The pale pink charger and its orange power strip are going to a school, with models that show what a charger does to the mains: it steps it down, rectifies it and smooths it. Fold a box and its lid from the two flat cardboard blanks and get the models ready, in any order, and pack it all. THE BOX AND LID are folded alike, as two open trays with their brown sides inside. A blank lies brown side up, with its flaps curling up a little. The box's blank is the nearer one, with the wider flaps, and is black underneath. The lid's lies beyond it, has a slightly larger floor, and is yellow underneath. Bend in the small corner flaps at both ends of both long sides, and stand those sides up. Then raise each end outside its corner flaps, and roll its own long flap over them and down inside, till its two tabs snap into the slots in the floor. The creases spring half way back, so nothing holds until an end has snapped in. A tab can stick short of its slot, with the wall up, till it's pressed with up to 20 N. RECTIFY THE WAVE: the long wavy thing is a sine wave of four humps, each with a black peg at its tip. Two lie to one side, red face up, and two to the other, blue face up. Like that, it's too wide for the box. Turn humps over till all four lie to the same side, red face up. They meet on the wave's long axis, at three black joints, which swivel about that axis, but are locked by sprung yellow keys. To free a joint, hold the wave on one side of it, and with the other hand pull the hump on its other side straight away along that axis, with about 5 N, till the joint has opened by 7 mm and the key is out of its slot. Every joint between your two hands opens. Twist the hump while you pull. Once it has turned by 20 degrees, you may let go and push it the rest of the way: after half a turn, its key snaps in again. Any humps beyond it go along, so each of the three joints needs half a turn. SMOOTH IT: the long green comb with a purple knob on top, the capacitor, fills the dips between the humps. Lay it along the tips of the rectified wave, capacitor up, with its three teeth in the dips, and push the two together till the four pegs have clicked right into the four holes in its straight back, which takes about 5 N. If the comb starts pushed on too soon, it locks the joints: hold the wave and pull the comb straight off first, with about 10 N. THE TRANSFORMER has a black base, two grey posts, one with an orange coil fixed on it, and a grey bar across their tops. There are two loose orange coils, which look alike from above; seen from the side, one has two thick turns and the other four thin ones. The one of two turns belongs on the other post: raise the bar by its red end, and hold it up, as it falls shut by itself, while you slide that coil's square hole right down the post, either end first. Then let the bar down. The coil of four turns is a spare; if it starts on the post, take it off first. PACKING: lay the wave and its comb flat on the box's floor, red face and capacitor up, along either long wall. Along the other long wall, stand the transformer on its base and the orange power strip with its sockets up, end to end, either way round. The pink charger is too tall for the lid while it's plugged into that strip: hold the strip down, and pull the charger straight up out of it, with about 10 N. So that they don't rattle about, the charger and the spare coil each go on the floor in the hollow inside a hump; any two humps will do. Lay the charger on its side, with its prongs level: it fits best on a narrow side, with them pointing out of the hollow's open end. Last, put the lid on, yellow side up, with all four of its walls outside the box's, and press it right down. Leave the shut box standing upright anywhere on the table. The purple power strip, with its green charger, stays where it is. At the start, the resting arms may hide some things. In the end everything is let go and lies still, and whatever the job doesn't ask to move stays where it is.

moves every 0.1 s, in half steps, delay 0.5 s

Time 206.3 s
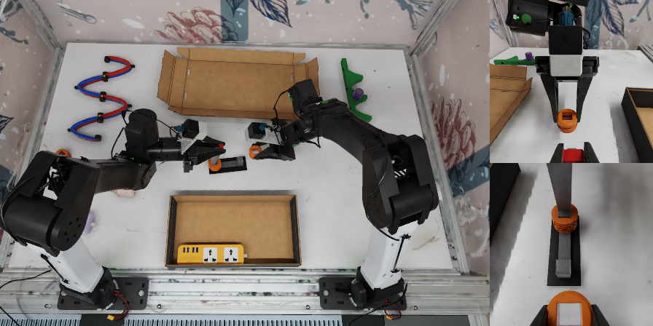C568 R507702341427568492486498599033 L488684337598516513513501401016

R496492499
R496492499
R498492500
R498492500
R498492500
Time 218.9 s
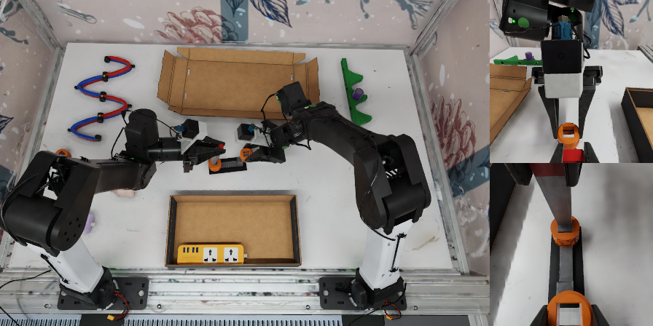C568 R501703340428568491488500599033 L488684337598516513513501401016

R502480484500496506500
R502480484500496506500
R502480484500496506500
R502480484500496506500
R502480484500496506500
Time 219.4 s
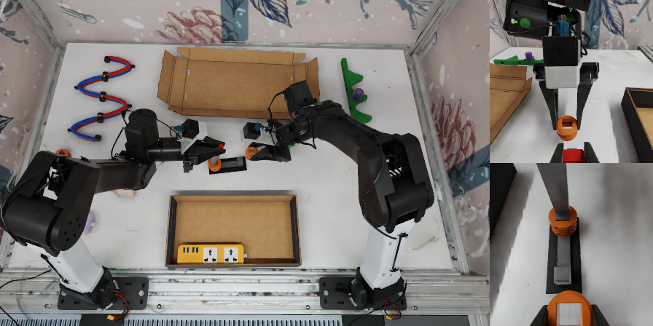C568 R504703341428569491488500599033 L488684337598516513513501401016

R502482486
R501482488
R502484490
R501482490
R501482490
R501482490
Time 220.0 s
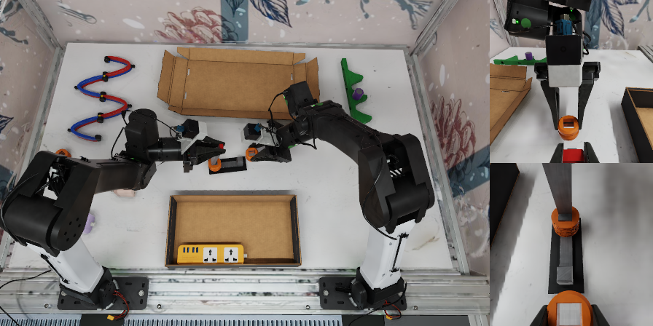C568 R504703340427568491487500599033 L488684337598516513513501401016

R502482490
R502482490
R502484492
R501488494
R501492494
R501492496
R501494496
R503494497
R503494497
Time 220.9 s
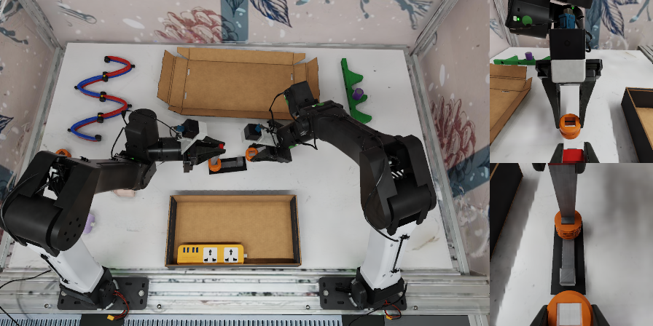C568 R504702339427567491487499599033 L488684337598516513513501401016

R503494497
R503494497
R500494498
R500494498
R500492498
R500492498
R487496501500502500500
R477498502
R476500504
R474500506
R472500505
R471500507
R477502509
R479502509
R479504511
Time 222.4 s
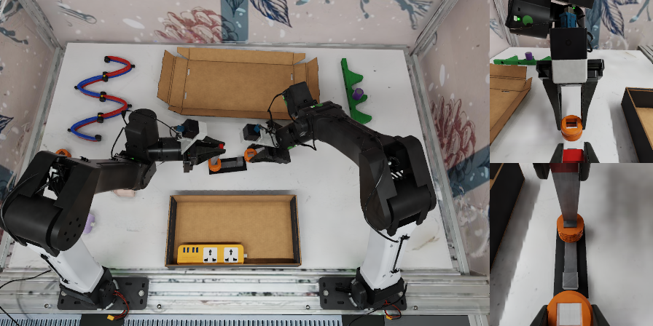C568 R503701339426567490487500599033 L488684337598516513513501401016

R477504509504502499500
R482506508
R490508506502500499500
R494508507
R497508505
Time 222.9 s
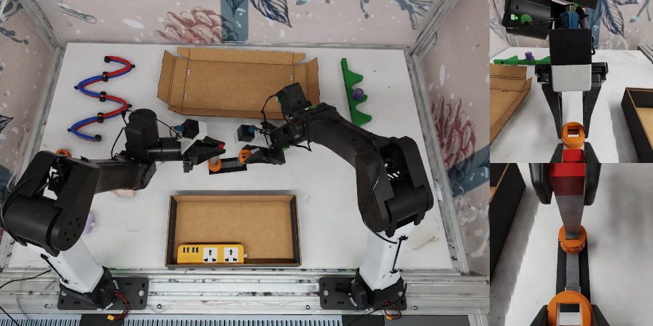C568 R500701338426566489487501599033 L488684337598516513513501401016

R497510505
R497508505
R497508505
R497510505
R497510505
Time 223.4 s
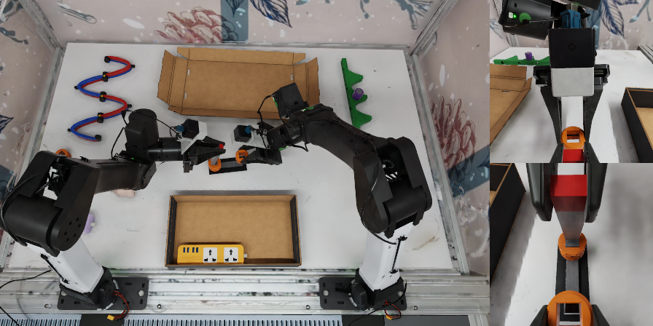C568 R498701337426566490486500599033 L488684337598516512513501401016

R497508505
R497508505
R497508505
R497510505
R497508505
R497508505
R497508505
R497508505
R497508505
R497508505
R497508505
R497506505
R499504504
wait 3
R500508500
R500516498498500500500
R500518498
